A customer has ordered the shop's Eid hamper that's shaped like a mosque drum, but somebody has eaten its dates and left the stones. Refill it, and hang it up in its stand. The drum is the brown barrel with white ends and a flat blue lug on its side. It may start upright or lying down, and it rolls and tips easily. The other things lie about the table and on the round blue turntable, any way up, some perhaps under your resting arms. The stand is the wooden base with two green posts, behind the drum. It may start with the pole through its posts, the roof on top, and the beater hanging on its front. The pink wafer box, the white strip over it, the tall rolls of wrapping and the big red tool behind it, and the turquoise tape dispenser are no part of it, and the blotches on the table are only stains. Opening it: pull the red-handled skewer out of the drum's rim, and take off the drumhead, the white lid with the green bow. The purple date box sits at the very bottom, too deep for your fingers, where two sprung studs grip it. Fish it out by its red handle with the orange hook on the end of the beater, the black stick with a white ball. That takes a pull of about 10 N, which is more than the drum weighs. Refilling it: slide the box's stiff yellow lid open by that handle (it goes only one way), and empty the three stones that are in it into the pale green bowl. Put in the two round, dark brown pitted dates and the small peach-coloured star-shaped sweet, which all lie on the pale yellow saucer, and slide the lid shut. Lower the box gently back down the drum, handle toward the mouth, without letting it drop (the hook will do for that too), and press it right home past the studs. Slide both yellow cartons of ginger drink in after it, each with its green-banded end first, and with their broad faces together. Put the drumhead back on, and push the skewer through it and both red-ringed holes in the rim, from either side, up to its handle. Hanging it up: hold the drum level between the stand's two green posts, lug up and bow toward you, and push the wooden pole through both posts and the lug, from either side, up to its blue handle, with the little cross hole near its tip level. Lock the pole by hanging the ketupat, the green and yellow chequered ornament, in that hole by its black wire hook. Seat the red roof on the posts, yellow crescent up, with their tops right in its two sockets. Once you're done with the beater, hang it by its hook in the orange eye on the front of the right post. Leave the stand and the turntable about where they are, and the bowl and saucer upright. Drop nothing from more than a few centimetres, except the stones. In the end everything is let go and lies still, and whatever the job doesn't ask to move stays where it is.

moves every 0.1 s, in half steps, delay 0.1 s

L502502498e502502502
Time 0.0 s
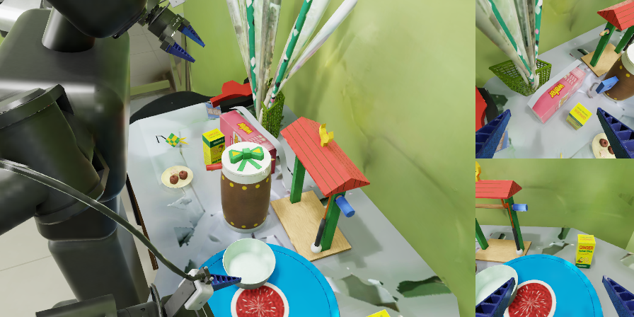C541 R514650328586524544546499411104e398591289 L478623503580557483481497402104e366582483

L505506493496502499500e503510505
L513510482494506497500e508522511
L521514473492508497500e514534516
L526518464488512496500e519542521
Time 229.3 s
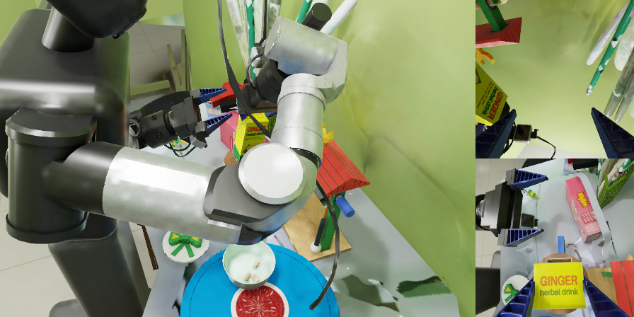C541 R514626429472577557594512530054e514586333 L500632455594469512482483597091e380628469

R507502505
R508502503
R500504500
R494506499501500496490
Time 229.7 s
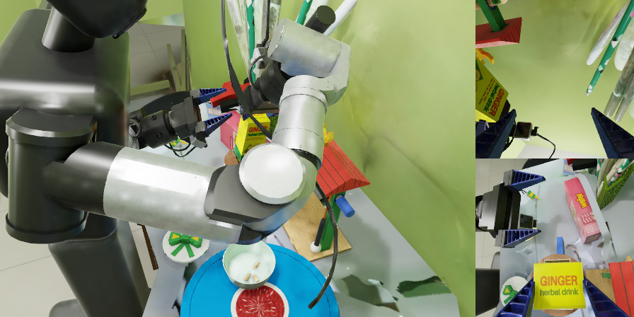C541 R515627430471577557594513530054e514587333 L500632455594469512482483597091e380628469

R492508499503500492490
R494506497503500494490
R494506497501500494490
R494506499501502494490
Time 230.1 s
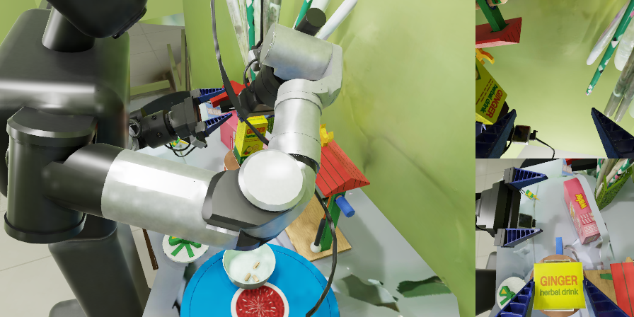C541 R514627430473577558595509531054e514587331 L500632455594469512482483597091e380628469

R492508499501500492490
R494506497501500494490
R494506497501500494490
R492506497503500494490
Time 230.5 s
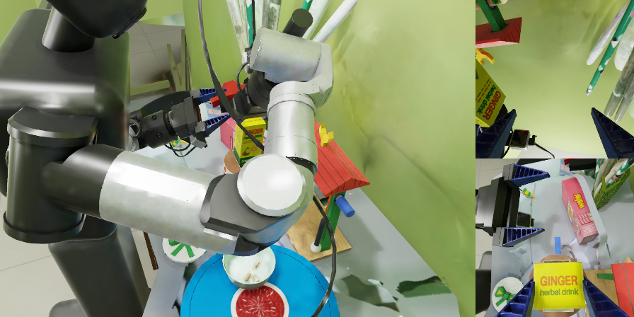C541 R512628429477577559595505531054e514588329 L500632455594469512482483597091e380628469

R492508497503500494490
R494506497501500494490
R495506503
R495506505
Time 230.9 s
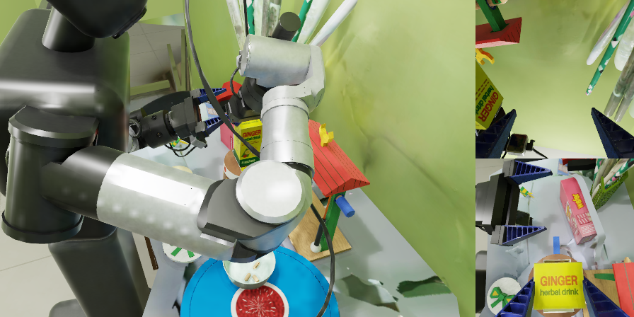C541 R511629429481577560595500530054e514588327 L500632455594469512482483597091e380628469

R497506508
R497506508
R497508508
R499508504
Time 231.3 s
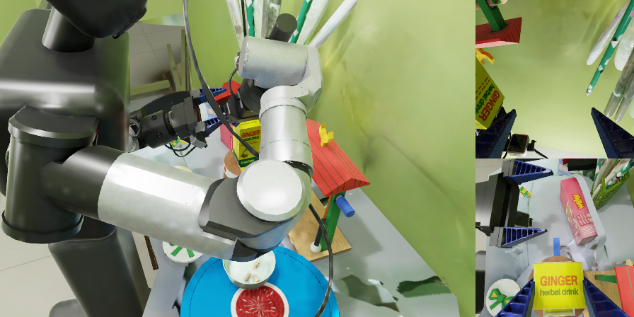C541 R510630430481577560595499531054e514589328 L500632455594469512482483597091e380628469

R500510502498500500490
R500508502
R498508502
R500508502498500500490
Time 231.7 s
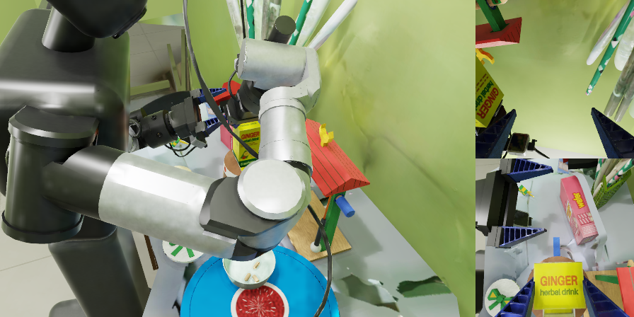C541 R510632431481578560595499531054e514589329 L500632455594469512482483597091e380628469

R497510504
R499512504496500499490
R500512502
R498510502
